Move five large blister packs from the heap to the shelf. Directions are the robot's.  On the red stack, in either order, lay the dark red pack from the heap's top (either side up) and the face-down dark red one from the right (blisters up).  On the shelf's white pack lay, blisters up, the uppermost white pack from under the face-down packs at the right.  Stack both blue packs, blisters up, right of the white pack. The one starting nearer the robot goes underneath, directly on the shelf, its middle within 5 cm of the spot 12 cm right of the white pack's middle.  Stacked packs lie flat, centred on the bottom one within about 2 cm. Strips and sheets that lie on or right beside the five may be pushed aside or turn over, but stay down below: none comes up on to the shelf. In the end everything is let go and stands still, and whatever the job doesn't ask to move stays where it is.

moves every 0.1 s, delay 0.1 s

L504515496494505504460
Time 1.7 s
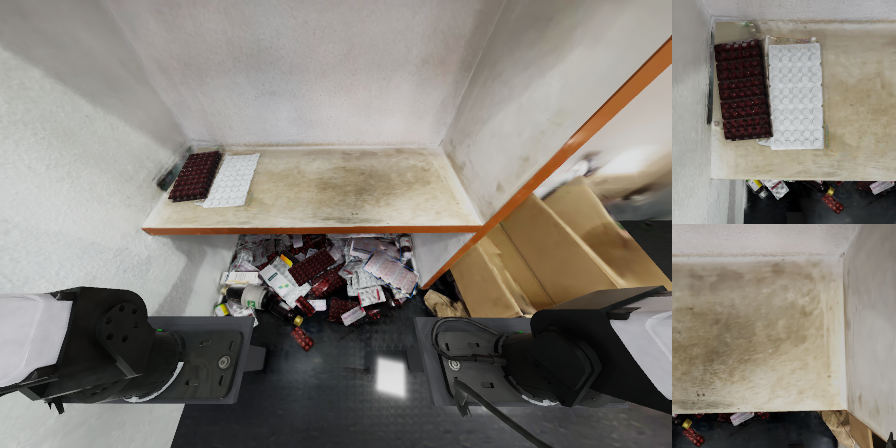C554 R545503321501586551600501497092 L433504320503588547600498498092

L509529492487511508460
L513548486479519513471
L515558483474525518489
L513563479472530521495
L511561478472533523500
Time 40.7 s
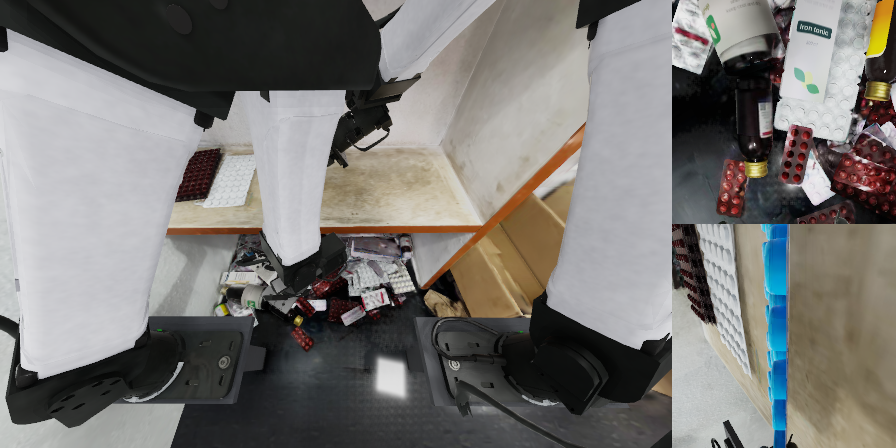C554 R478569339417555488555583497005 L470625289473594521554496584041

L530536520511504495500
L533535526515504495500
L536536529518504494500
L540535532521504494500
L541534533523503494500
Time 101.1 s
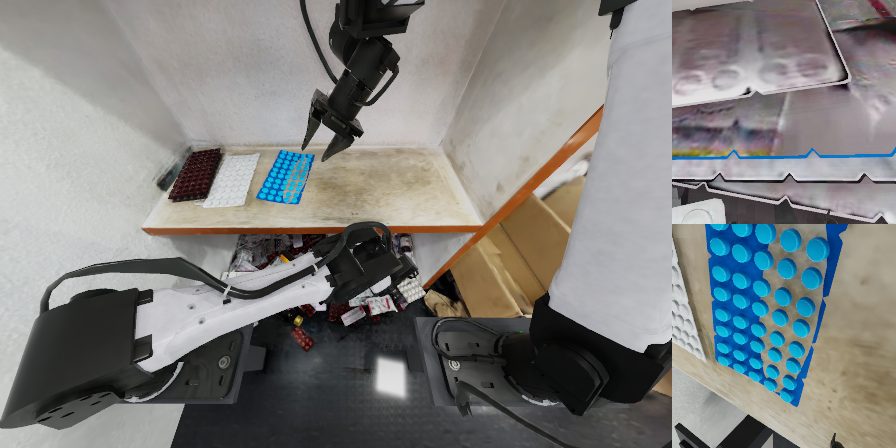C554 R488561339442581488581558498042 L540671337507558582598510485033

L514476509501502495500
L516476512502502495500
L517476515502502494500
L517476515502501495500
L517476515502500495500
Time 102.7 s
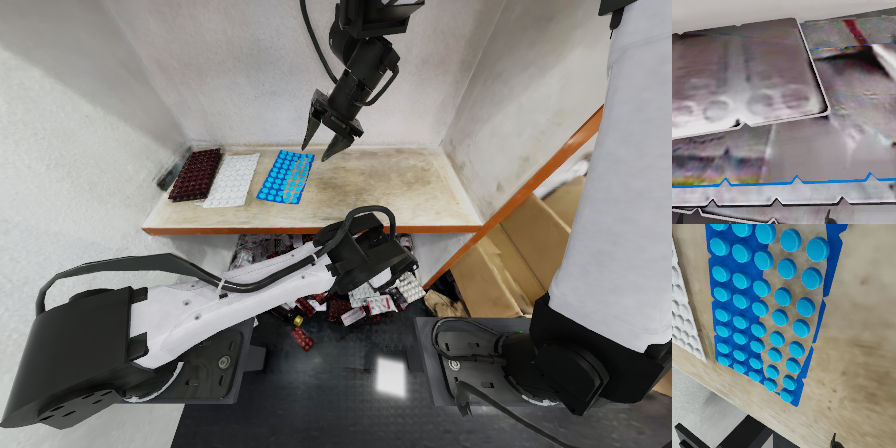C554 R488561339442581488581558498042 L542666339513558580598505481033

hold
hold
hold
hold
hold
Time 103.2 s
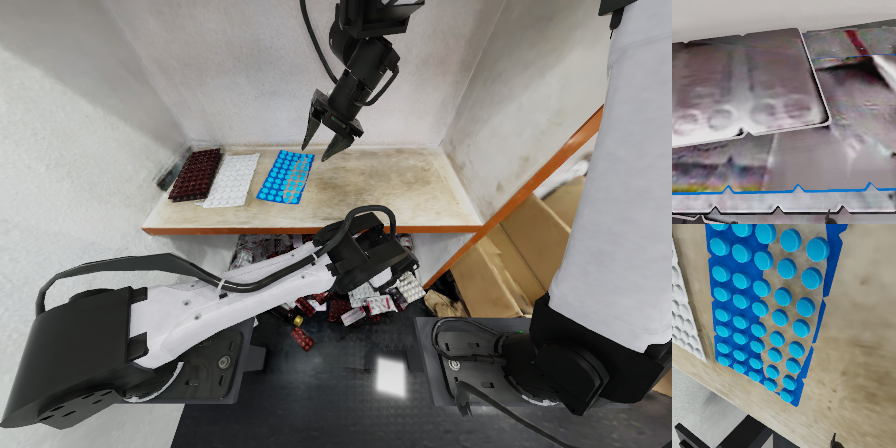C554 R488561339442581488581558498042 L542665339512557581598505482033

hold
L499502499
L499502499
L498503499
L498503499
L501502506500499501500
L504501512501498501500
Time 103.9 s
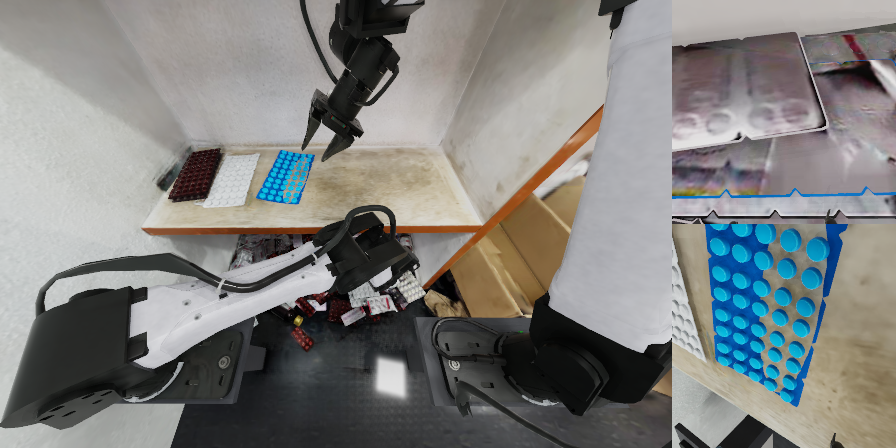C554 R488561339442581488581558498042 L543665340512556582598504482033

L504503516503497501500
L495511516503495503500
L484521512501495506500
L481524508499495506500
L482524503496497505500
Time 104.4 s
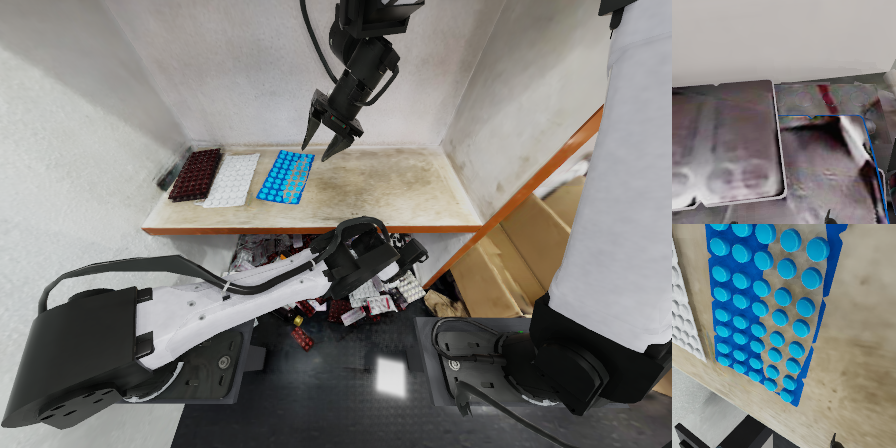C554 R488561339442581488581558498043 L549662347511552585599503486033

L485523500495499503500
L488519499495499502500
L489518497496500502500
L489517494496501501500
L489518491497502501500
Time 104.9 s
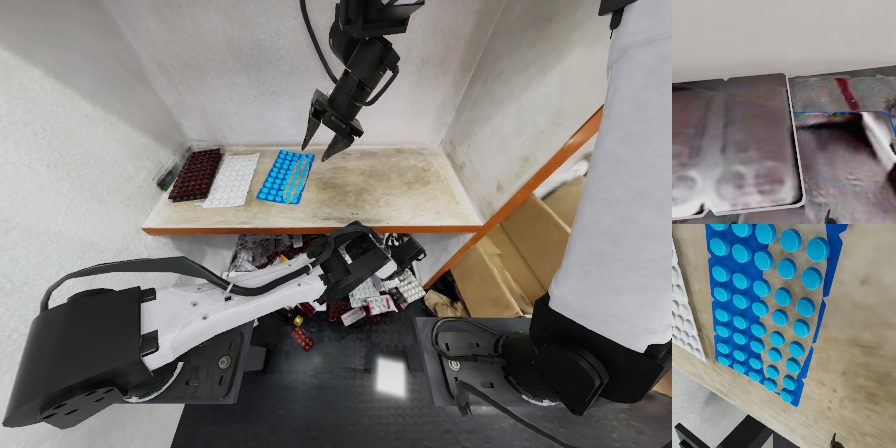C554 R488561339442581488581558498043 L548664349508553584599505487033

L488519489496503502500
L488518488496504503500
L491515488496504503500
L495510490497503502500
L496510489497503503500
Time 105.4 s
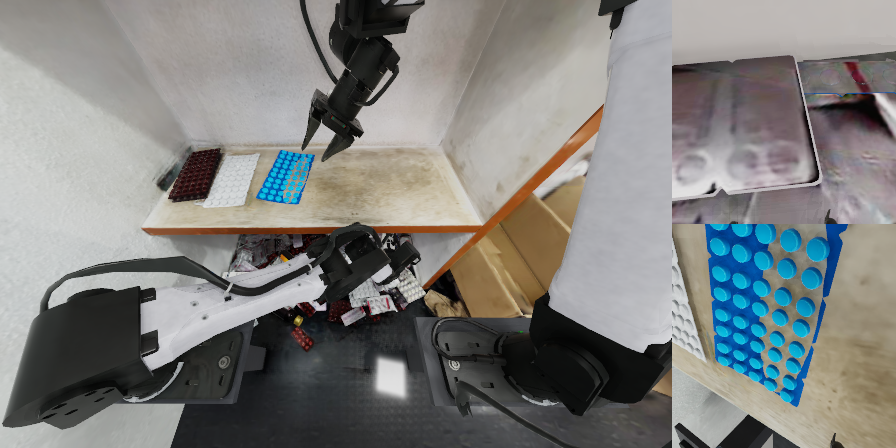C554 R488561339442581488581558498043 L546667347510553584599504486033

L495511488497503503500
L495511487496503504500
L495511485496503504500
L495511484496503504500
L495512483496502504500
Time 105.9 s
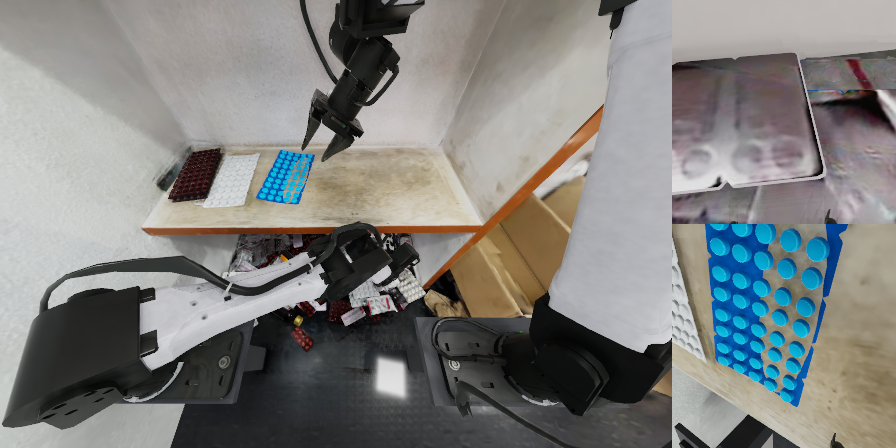C554 R488561339442581488581558498043 L545667346510553585599503486033

L495512483496502503500
L495512483496502503500
L495507484496502503500
L496502485496502503500
L497497488497502502500
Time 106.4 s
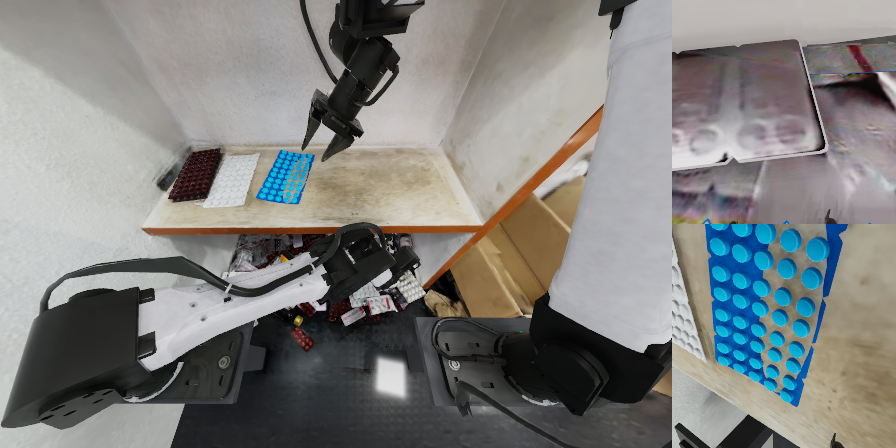C554 R488561339442581488581558498043 L544668343509553584599506486033

L503488492498502500500
L506489495
L509489497499502498500
L510491498499501497500
L508494497
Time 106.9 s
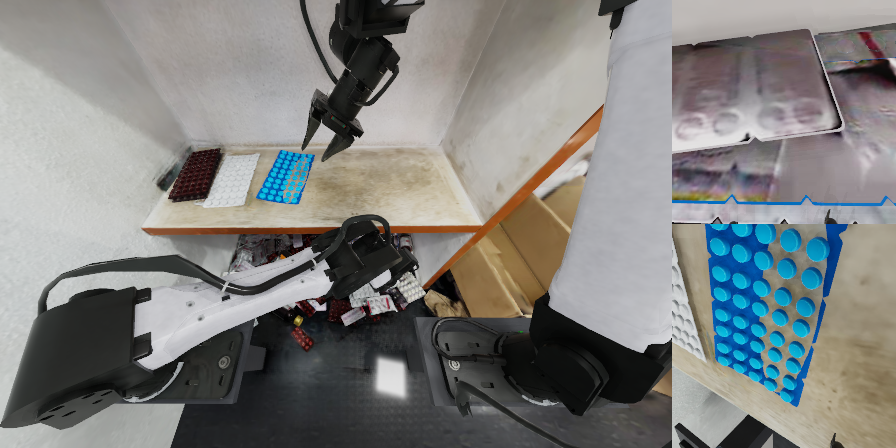C554 R488561339442581488581558498043 L542667341508554584599508485033

L507495497
L507494497
L507495497
L505497499
L502499499
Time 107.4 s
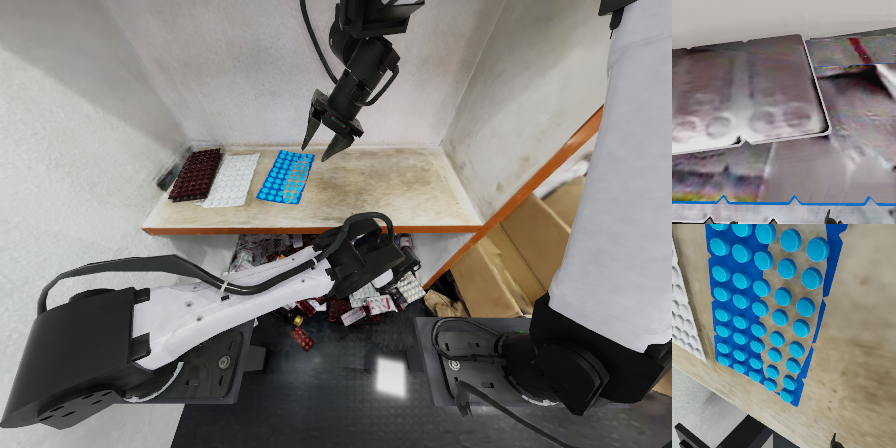C554 R488561339442581488581558498043 L543665340510555583599506484033

L499502499
L498502499
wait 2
L499500499499497495495
L499500499498493489495
L499499499498490483494
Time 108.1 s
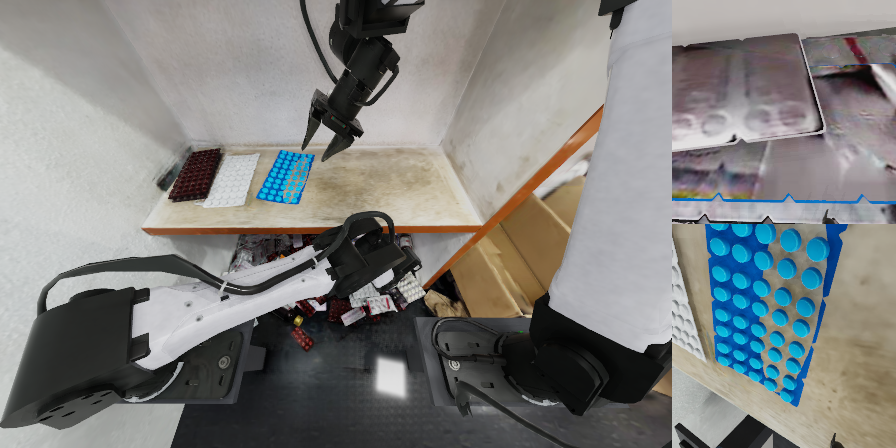C554 R488561339442581488581558498043 L543666340510555583599504485030

L501497500498488479500
L502496500498487477500
L503495501498487476500
L502494501499486475500
L502495500498486475500
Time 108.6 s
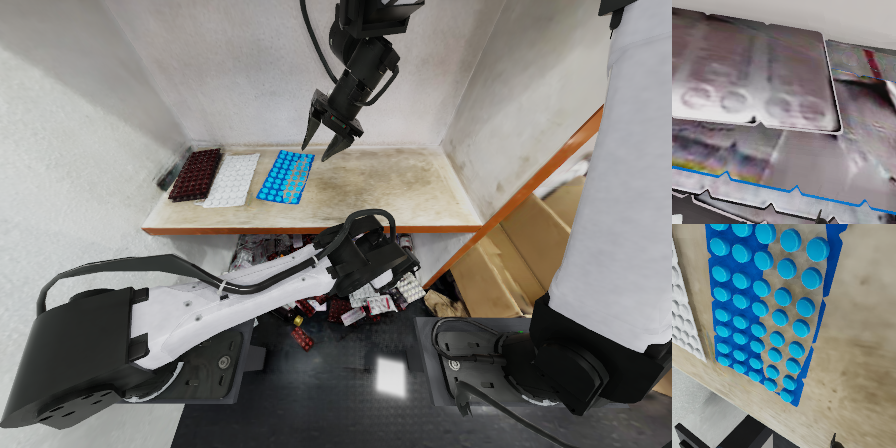C554 R488561339442581488581558498043 L543666339511556582598480500026

L501496500498486476500
L502496500498486476500
L502496500498486475500
L502496500498486475500
L502496500498486475500
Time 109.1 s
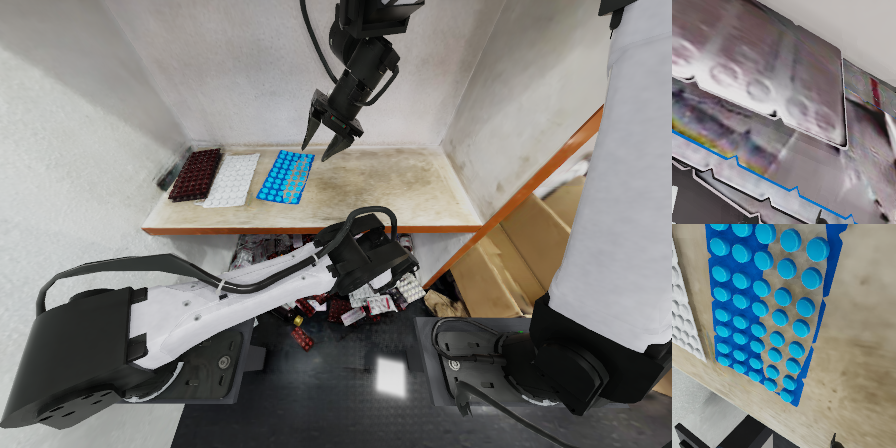C554 R488561339442581488581558498043 L542665339512555583587454518026

L501497499498486476500
L501497499498486476500
L501497499498486475500
L500498499498486475500
L500499499497486476500
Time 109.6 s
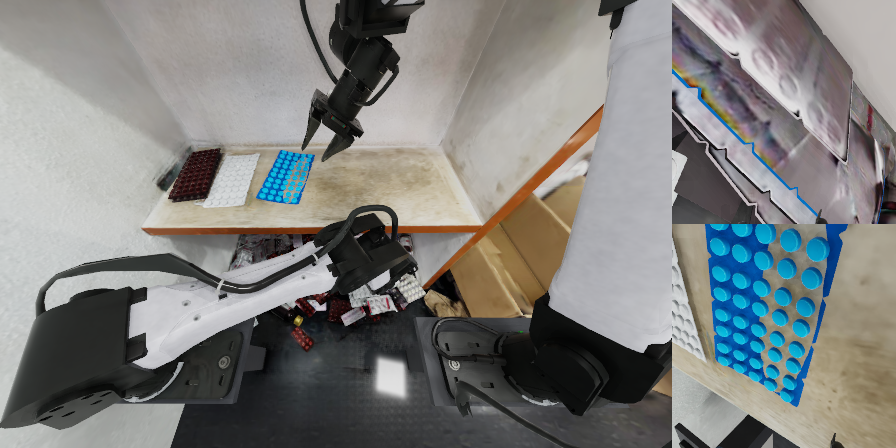C554 R488561339442581488581558498043 L541664338512553584566433533026

L499501498497486476500
L499501498497486476500
L499502498497486476500
L498504497497487477500
L498503498498491483500
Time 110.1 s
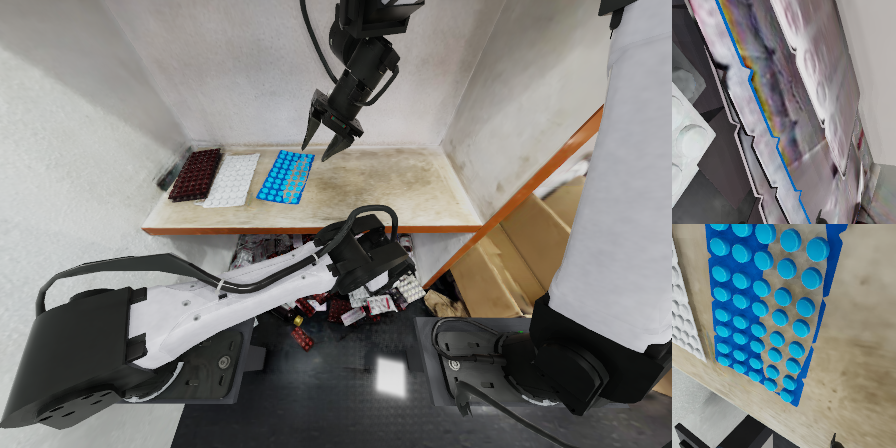C554 R488561339442581488581558498043 L540665338513553584538419545026

L497504497499494490500
L497504498499497496500
L498504498
L498504499
L498503499
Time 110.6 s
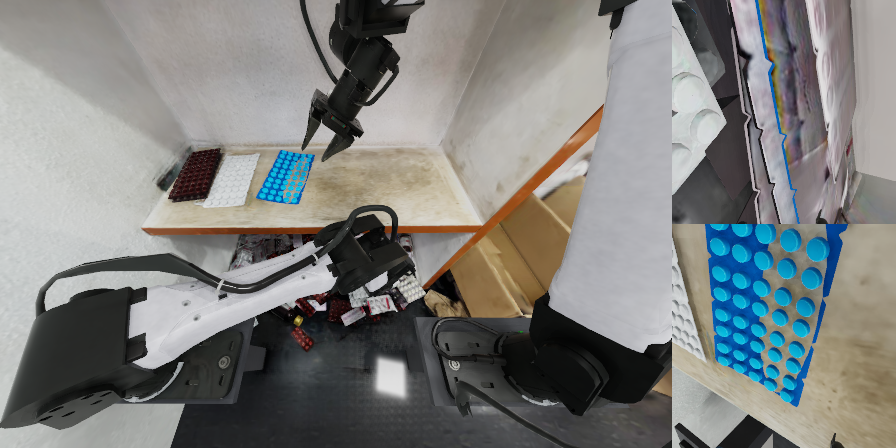C554 R488561339442581488581558498043 L540665337513553584524416549026

L498503499
L498504499
L498503499
L498503499
L498503499
L498503499
L498503499
L497507500
L496511501
L494515502500499500500
L491518502
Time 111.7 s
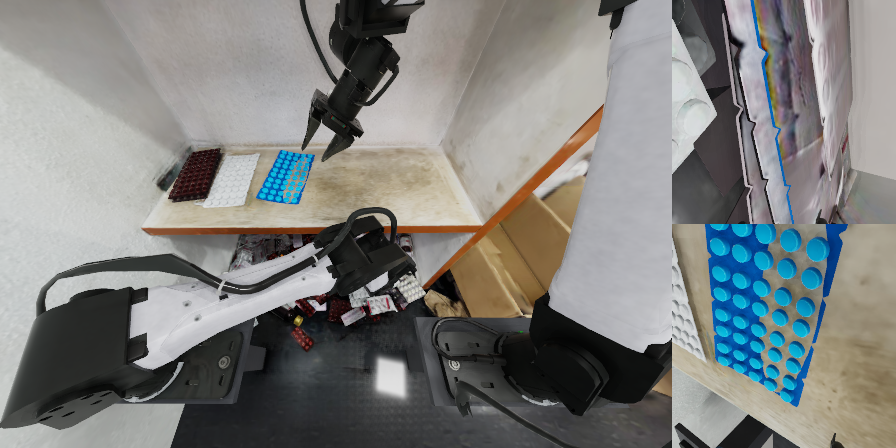C554 R488561339442581488581558498043 L542665338514551585523415548026

L490517504
L491514507
L493510506
L492507505
L490508504
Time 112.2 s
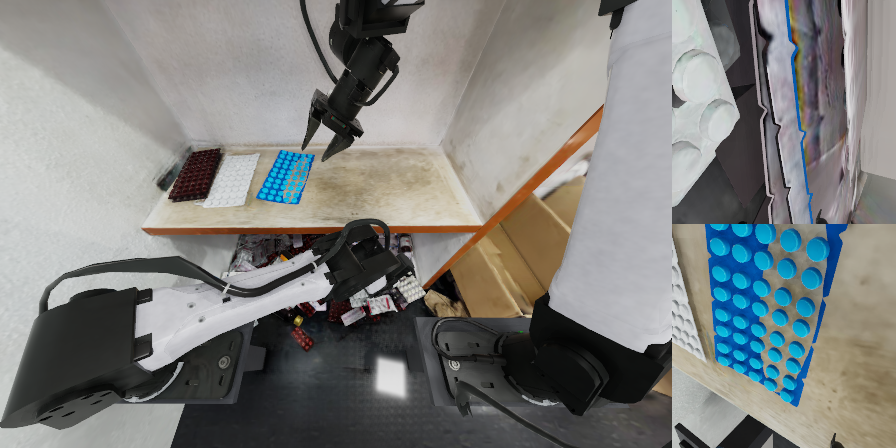C554 R488561339442581488581558498043 L543668339515551585522415547025

L490508506498498504500
L490508508497498505500
L489507510497497505500
L488507511497497505500
L489507511497497505500
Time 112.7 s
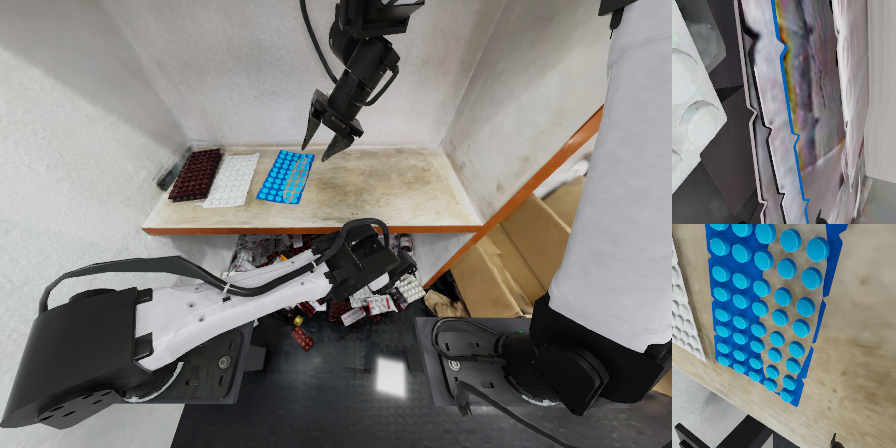C554 R488561339442581488581558498043 L543668340512553584525417549025

L490507511498497505500
L490508508499498504500
L488508506499498502500
L486508506499498502500
L485508505499498502500
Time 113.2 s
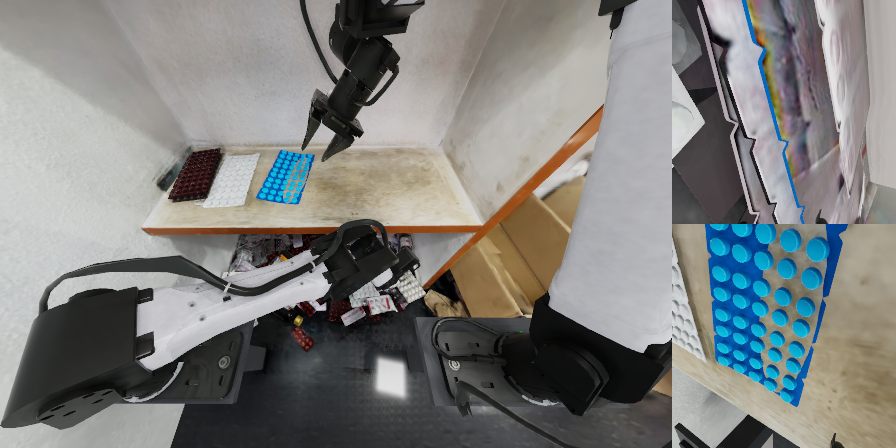C554 R488561339442581488581558498043 L544669342509555583527418551025

L486508505499498502500
L485508505499498502500
L486507505499498502500
L486507505499498502500
L487507504499498502500
L487507504499498502500
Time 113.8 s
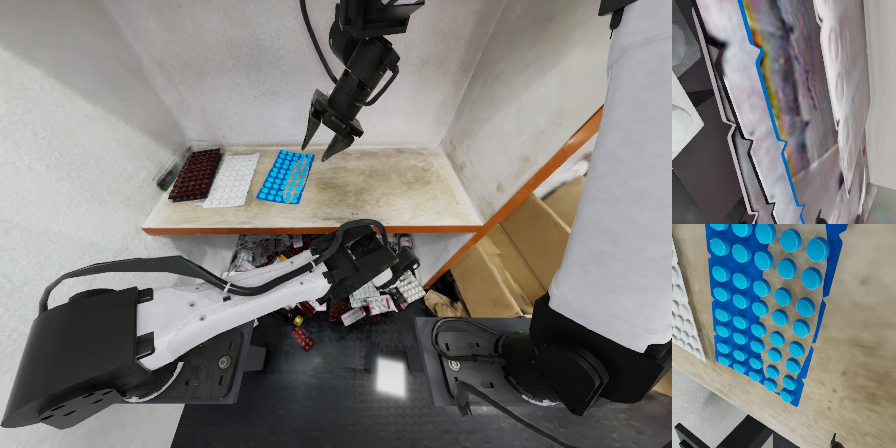C554 R488561339442581488581558498043 L544669342509555583527418551025

L487507504499498502500
L487507504499498502500
L487507504
L487507504499498502500
L487507504
L487507504
L487507504499498502500
L487507504499498502500
L488505499500499499500
L488502494501501497500
L489498491501502497500
L493493489500502499500
L506488488499504499500
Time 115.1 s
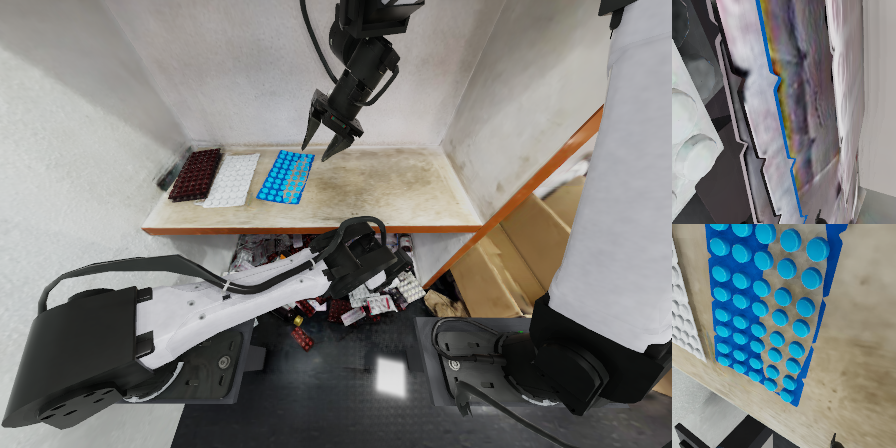C554 R488561339442581488581558498043 L541668341512552585522415548025

L518482488500506498500
L532481490500509496500
L543480492500510494500
L542480493500510494500
L547480494501511493500
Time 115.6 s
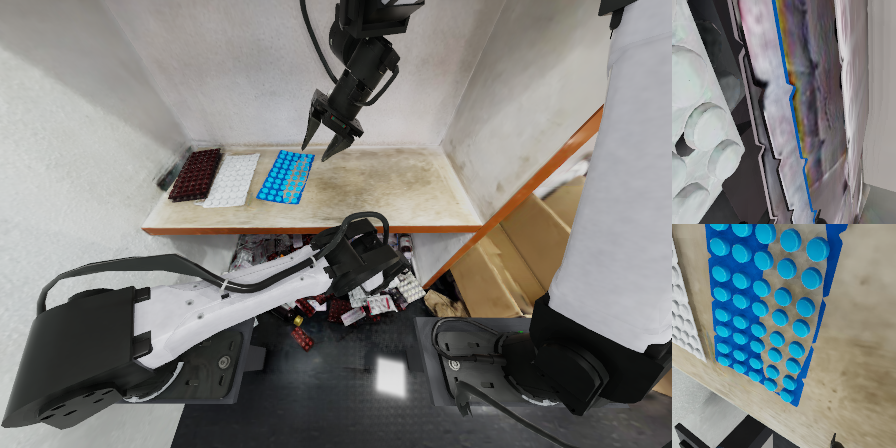C554 R488561339442581488581558498043 L540668339515552584522416549025

L543482495501510494500
L543483496501509494500
L532490492500508496500
L525496489500508498500
L520501487499508499500
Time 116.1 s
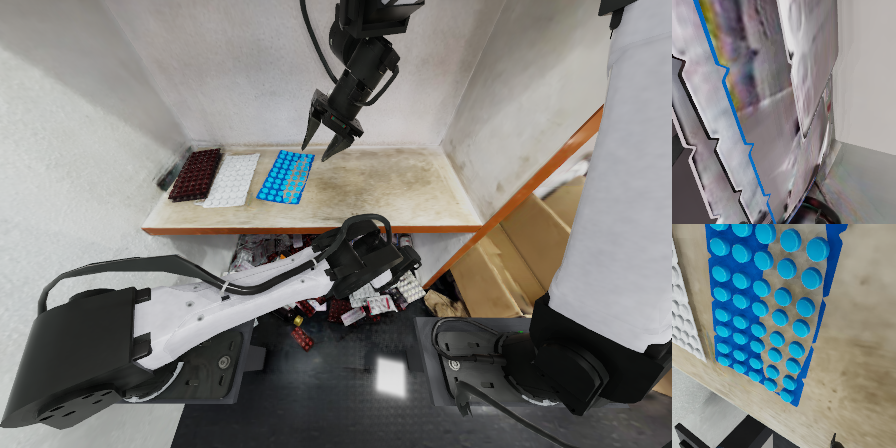C554 R488561339442581488581558498043 L551663341524550583519413546025

L520501487499508499500
L522498488500507498500
L524496489500507498500
L524496488500507498500
L521497488500507499500
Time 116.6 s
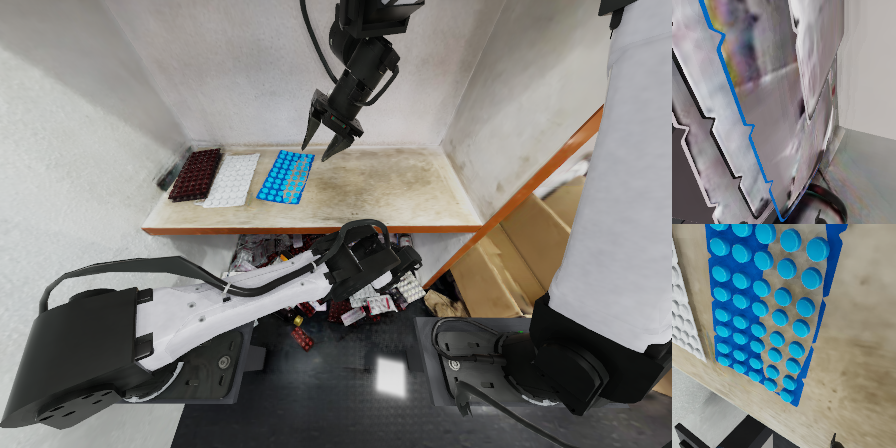C554 R488561339442581488581558498043 L554664341528550582519413546025

L517498488500506500500
L514498488500505500500
L513498489500504500500
L513497489500504500500
L513497489500504500500
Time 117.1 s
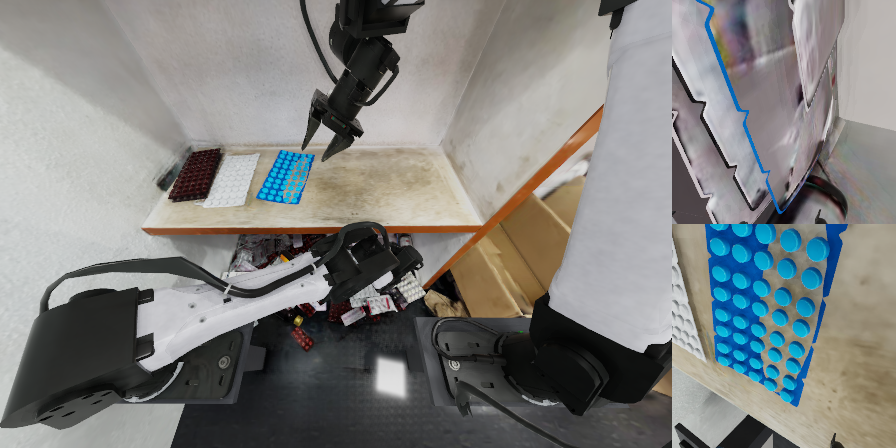C554 R488561339442581488581558498043 L556664340530550581520413546025

L511497491500504499500
L508497495
L504497499
L502497501
L502497501
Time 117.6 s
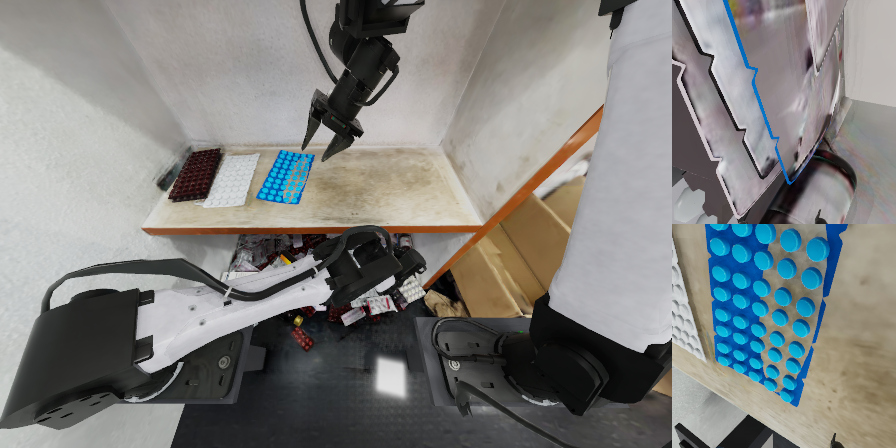C554 R488561339442581488581558498043 L559664338533550580522414545025

L502497501
L502497501
L501497501
L501498501
L501498501
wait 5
L502501503499502501495
L504504505497504502495
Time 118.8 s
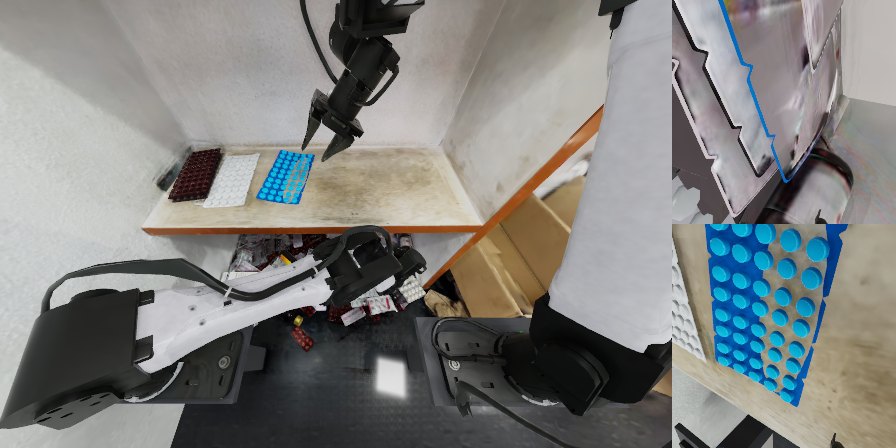C554 R488561339442581488581558498043 L559664338534550580521413545024

L506506507496505502500
L507506509496506501500
L501511511495505502500
L493519510494505504500
L489523508493506505500
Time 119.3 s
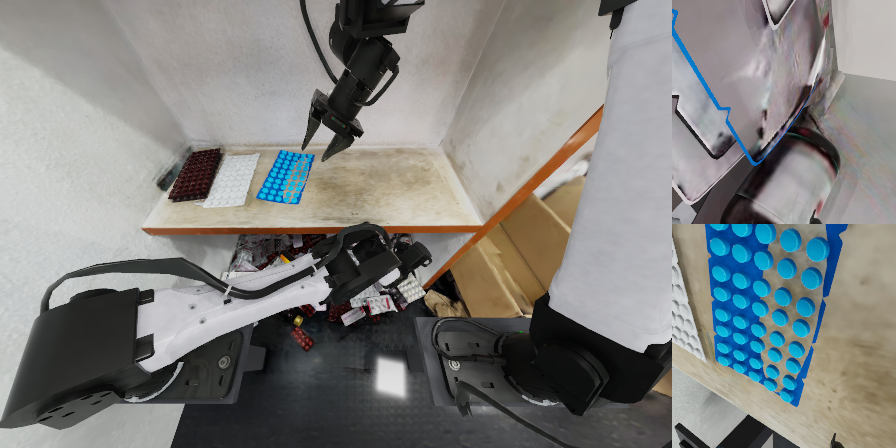C554 R488561339442581488581558498043 L565663340539553575525415547021

L490522507493506504500
L491518505495504503500
L492514503497502502500
L492514499498501502500
L491514498
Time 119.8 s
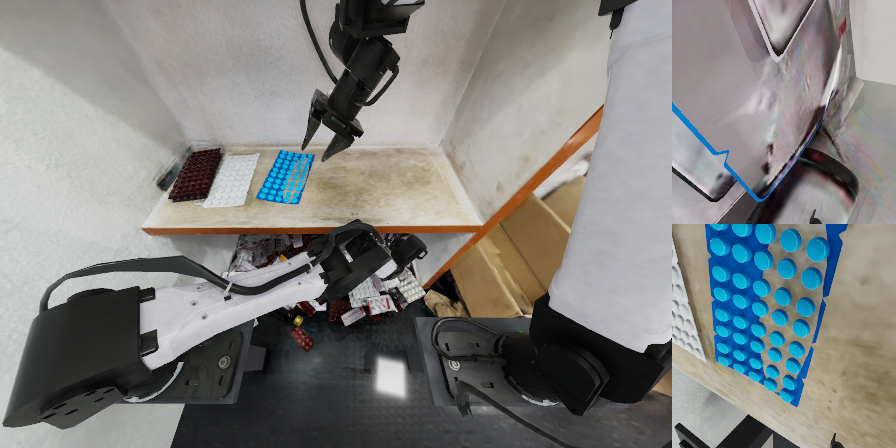C554 R488561339442581488581558498043 L564665343541558570530419550021

L488514499498499501500
L486514500498497501500
L484514500498495501500
L481514501499492501500
L479513502499490501500
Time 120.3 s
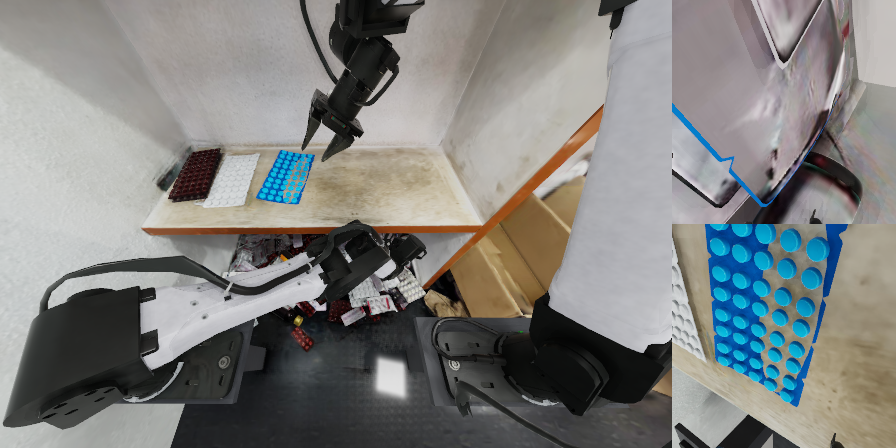C554 R488561339442581488581558498043 L564666343540558570530419550021

L478511504500489501500
L478510504501489501500
L477510504501488501500
L479510502501490502500
L480511501500492502500
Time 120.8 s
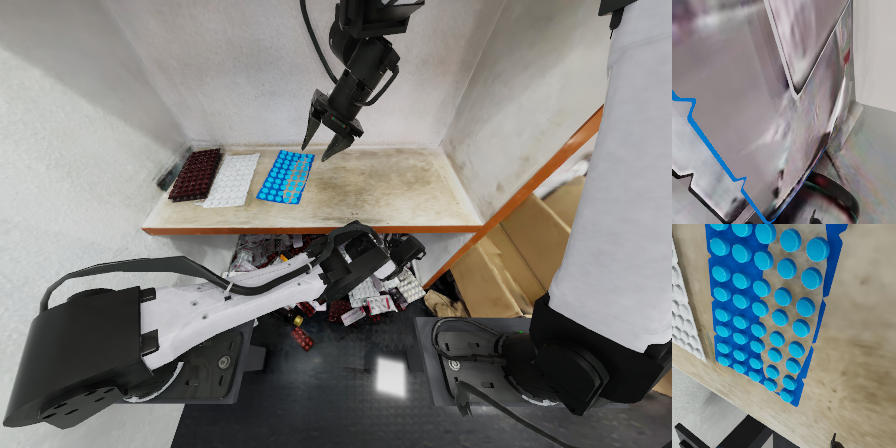C554 R488561339442581488581558498043 L561666344535557574525418552021

L482512499500494502500
L484512498499495502500
L484512498499496502500
L485512498499496503500
L488509499500497502500
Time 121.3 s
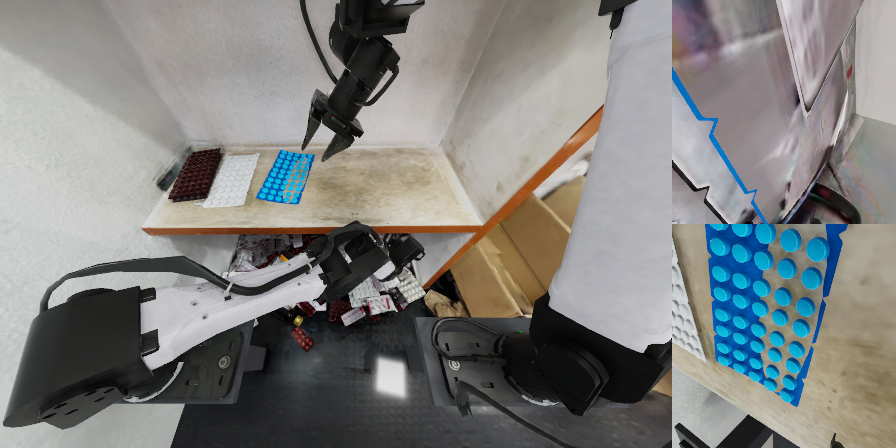C554 R488561339442581488581558498043 L559667344533557575524418552021

L491506500
L493507499
L494507499
L495506499
L496506498
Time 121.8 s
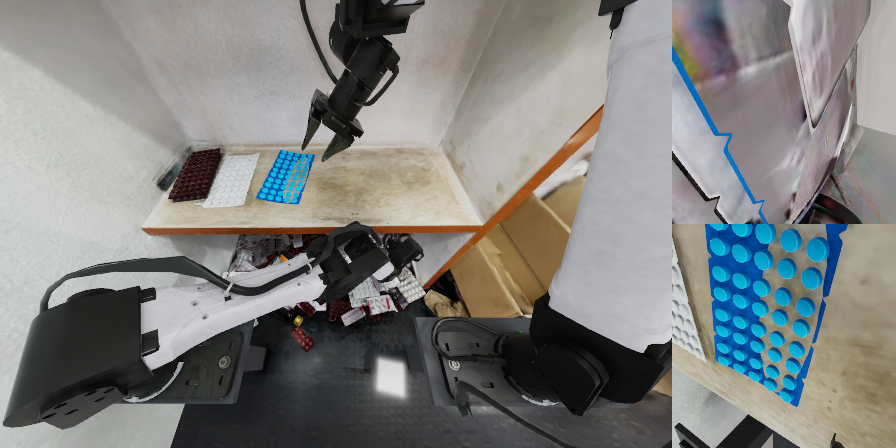C554 R488561339442581488581558498043 L558667345531557576523418552020

L496506498
L496505498
L496505498
L496505498
L496505498
L497505498
L497505498
L497505499
L497504499
L497504499
L497504499
L497505498
L497504499
L498504499
L498504499
L498503499
L498504499
L498503499
L499496494501500498500
L499488490503500496500
L500486490504504504500
L506483493506509513500
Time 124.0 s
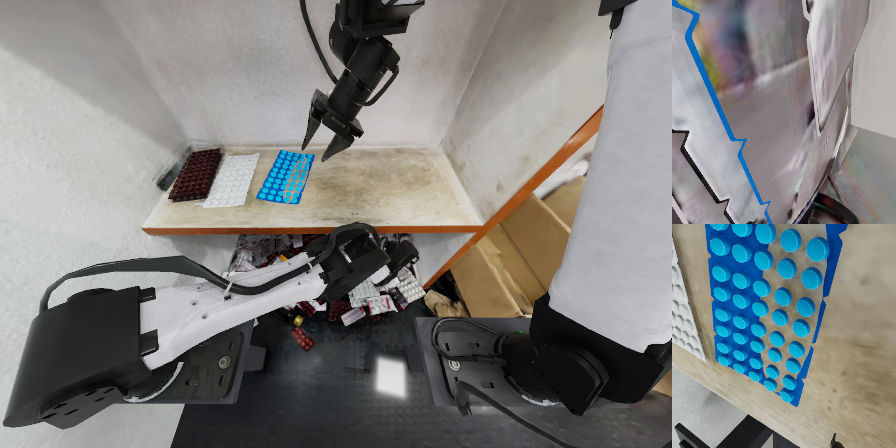C554 R488561339442581488581558498043 L555667344533553578519415550019

L510483495508513519500
L512482496510515521500
L512481497511516523500
L512481498511516524500
L512481498511516524500
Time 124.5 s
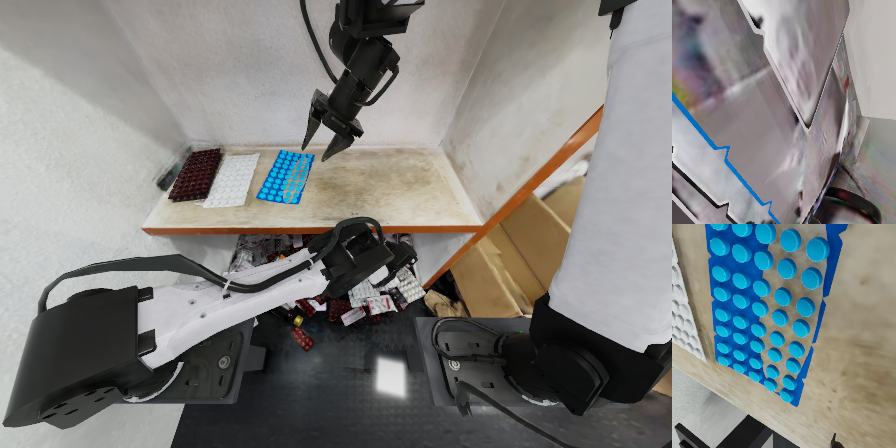C554 R488561339442581488581558498043 L554667342532555578542418540019

L512481498511517524500
L514478500512517523500
L514478500512517524500
L514478500512517524500
L513478501512516524500
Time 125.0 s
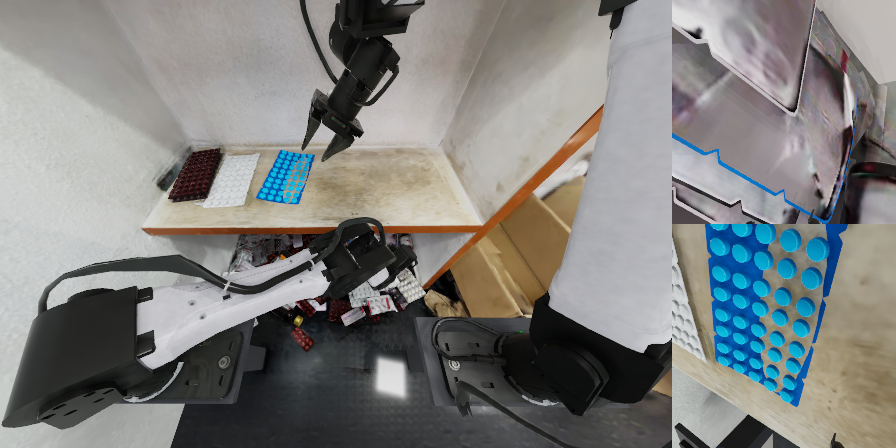C554 R488561339442581488581558498043 L553668340531556577569431522019

L513478501511516524500
L513477502511516524500
L513477502511516523500
L514476502512516523500
L515476502512516523500
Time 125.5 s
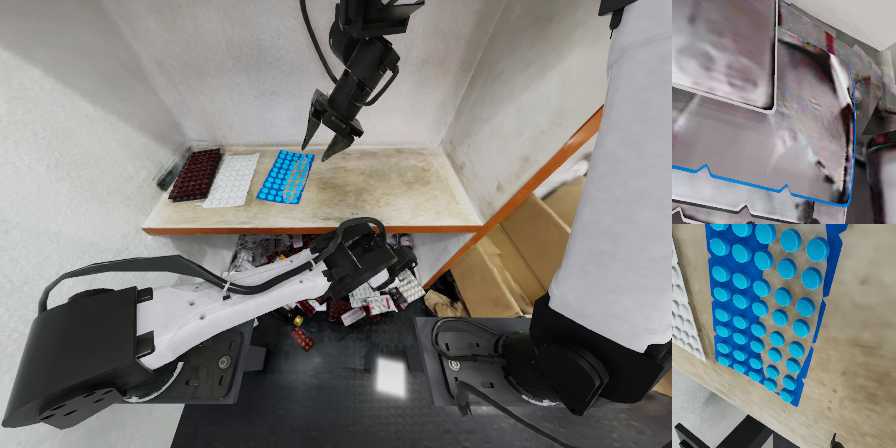C554 R488561339442581488581558498043 L552669340530557576588453501019

L515475502511516523500
L516475502511517523500
L516475503511517523500
L517474503511517522500
L517474503511517522500
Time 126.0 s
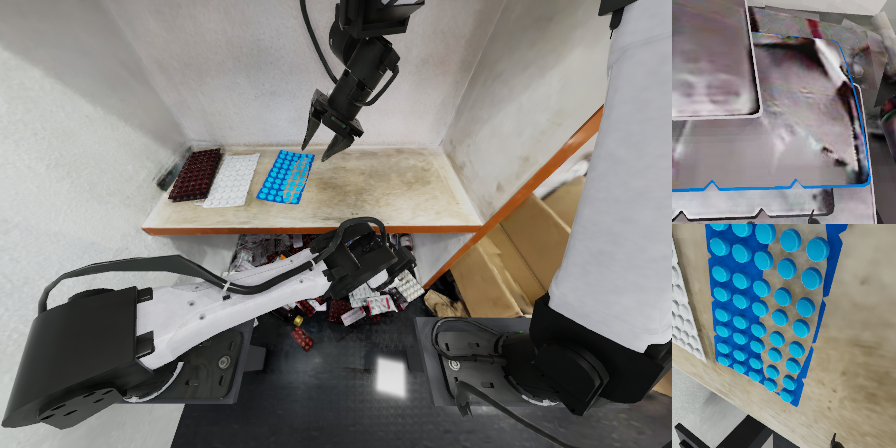C554 R488561339442581488581558498043 L550670339527559576596481480019

L517473503511516522500
L518472504511516521500
L519472504511516520500
L520471504510516520500
L520472504508512514500
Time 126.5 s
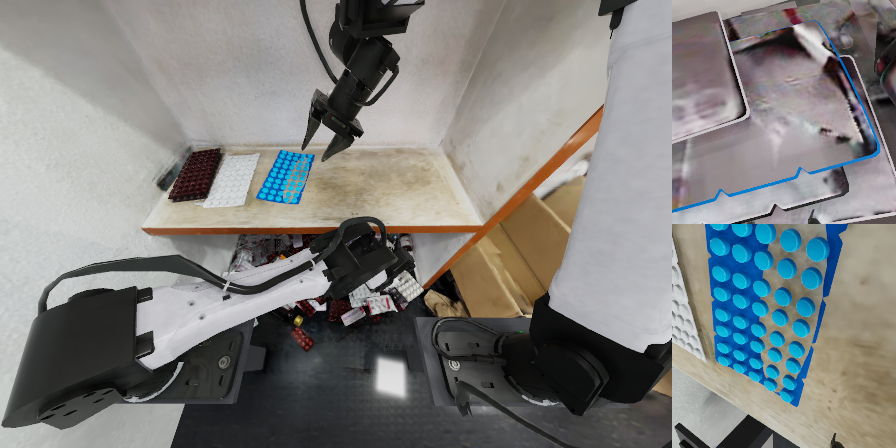C554 R488561339442581488581558498043 L548671339525559576592510462019

L520472504507508508500
L521473504505505504500
L520473504504503501500
L521473504504502500500
L521473504504502500500
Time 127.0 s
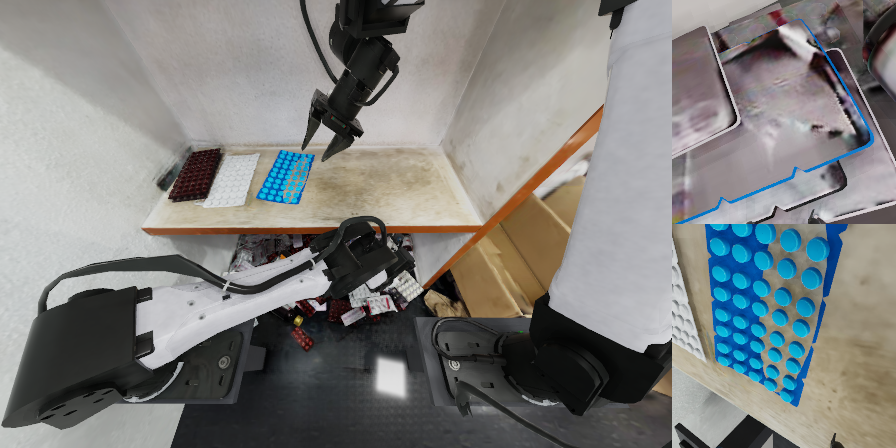C554 R488561339442581488581558498043 L548670339525559577588520456019

L520474506504501499500
L521474506504501497500
L520476506503501496500
L520477507503500495500
L519478508503500494500
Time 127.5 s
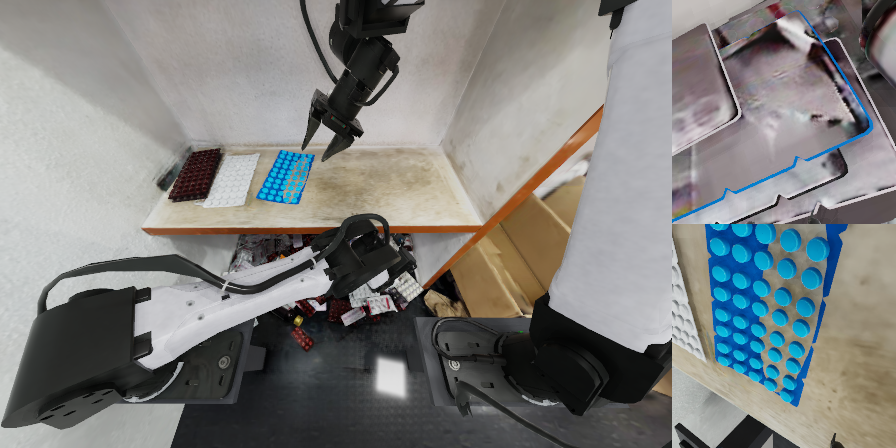C554 R488561339442581488581558498043 L547670338523561576586525455019

L516480508503499494500
L511487507502499496500
L506493504502499497500
L503497502
L502498502
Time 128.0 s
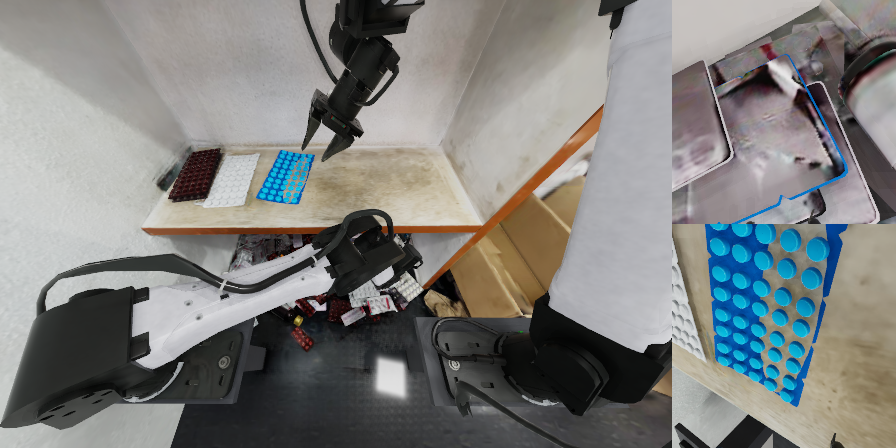C554 R488561339442581488581558498043 L551665340525558577586523455019

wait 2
L499502499
L498503499
L498503499
L498503499
L498503498
L498503498
L496505501500500502540
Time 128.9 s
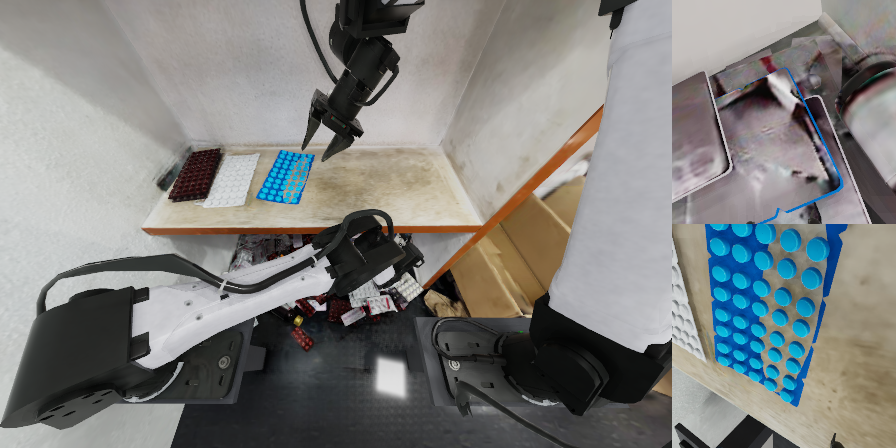C554 R488561339442581488581558498043 L552664340525557578587522456019

L495507504501499504540
L494509505502499505523
L488516504501498507505
L481525501500499509500
L479528500499499509500
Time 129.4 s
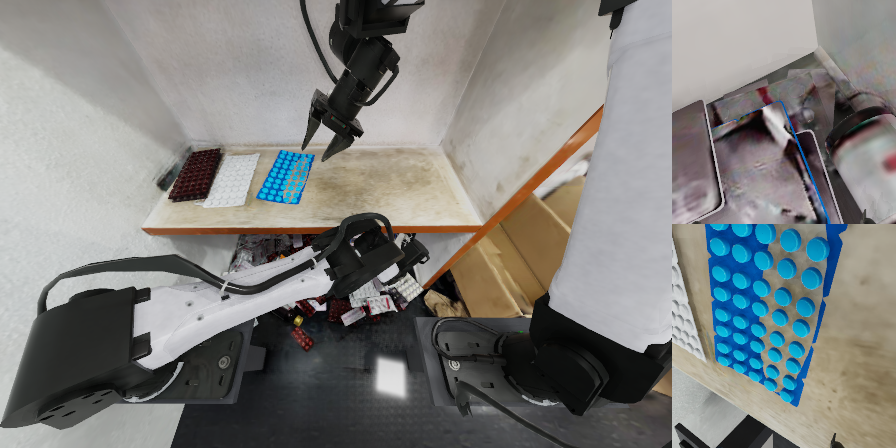C554 R488561339442581488581558498043 L556661343525554580588522458063

L480527500499500509500
L483525500499500507500
L484521500499500506500
L484518499499500506500
L483516499499500506500
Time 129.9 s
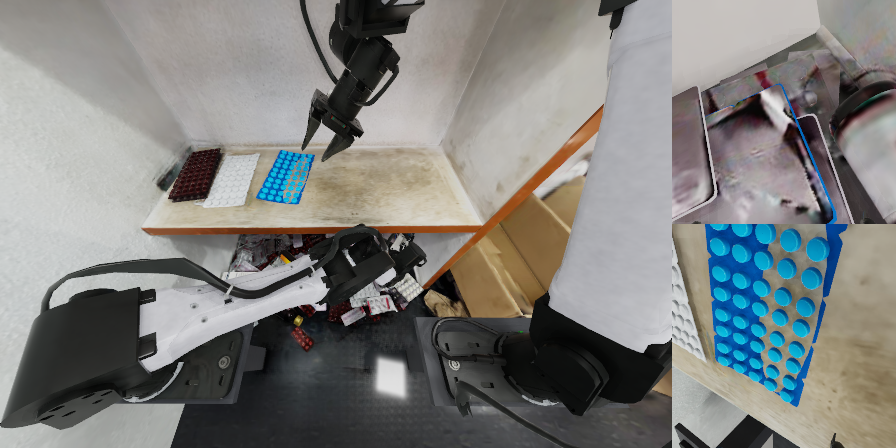C554 R488561339442581488581558498043 L555665343524554581587524458063

L484515500499500506500
L481516499498499506500
L478516499498499506500
L476515498498499505500
L475514496498499505500
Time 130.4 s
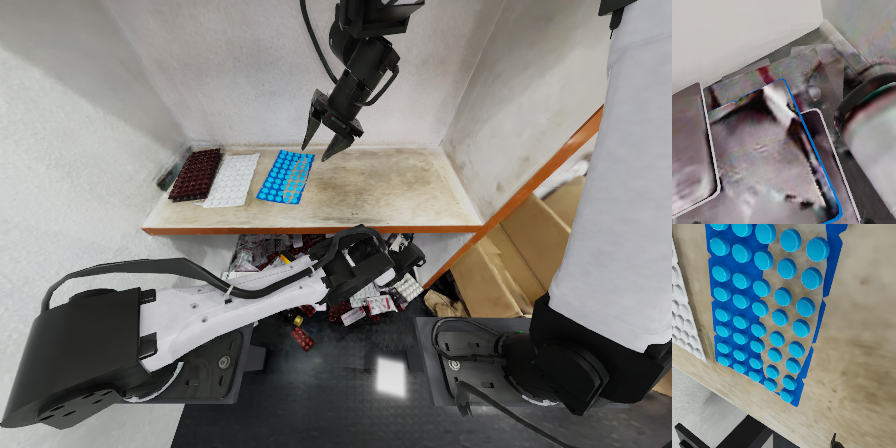C554 R488561339442581488581558498043 L553667343523554581587526458063

L480508497499499504500
L483504498499500504500
L483504497498500504500
L484503497498500504500
L485503497498500504500
